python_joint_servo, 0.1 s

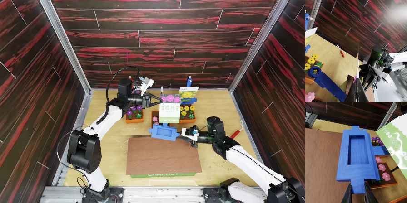R joints 20 65 35 -3 -49 -44, 242 -81 196, 26 89 -36, 94 -16 30, 20. L joints -19 99 80 3 72 -20, 364 17 327, -1 -100 -8, -81 -4 58, 3. Camera -116 53 914, 63 0 -78, 0 -100 0
right.servo_j([0.346, 1.128, 0.611, -0.051, -0.848, -0.769])
right.gripper.move(0.020)
left.servo_j([-0.331, 1.733, 1.398, 0.059, 1.256, -0.352])
left.gripper.move(0.003)

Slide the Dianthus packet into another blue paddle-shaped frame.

right.servo_j([0.303, 1.238, 0.750, -0.253, -0.951, -0.984])
right.gripper.move(0.008)
left.gripper.move(0.000)
